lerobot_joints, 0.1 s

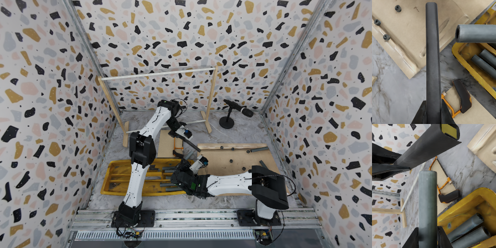R joints 74 103 58 0 54 102, 244 59 136, 90 17 -40, -26 -53 -81, 19. L joints -22 135 131 -90 34 116, 373 57 157, -25 -51 -83, -72 67 -19, 14. Camera -125 66 894, 64 -2 -77, -1 -100 1
{"right_j1.pos": 74.0, "right_j2.pos": 103.3, "right_j3.pos": 58.0, "right_j4.pos": 0.4, "right_j5.pos": 54.2, "right_j6.pos": 101.7, "right_grip.pos": 20, "left_j1.pos": -22.5, "left_j2.pos": 134.7, "left_j3.pos": 131.5, "left_j4.pos": -90.3, "left_j5.pos": 34.0, "left_j6.pos": 115.6, "left_grip.pos": 15}

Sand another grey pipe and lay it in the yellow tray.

{"right_j1.pos": 71.7, "right_j2.pos": 102.0, "right_j3.pos": 55.2, "right_j4.pos": 4.7, "right_j5.pos": 52.6, "right_j6.pos": 97.9, "right_grip.pos": 0, "left_j1.pos": -26.6, "left_j2.pos": 134.2, "left_j3.pos": 130.6, "left_j4.pos": -89.8, "left_j5.pos": 34.1, "left_j6.pos": 115.4, "left_grip.pos": 0}
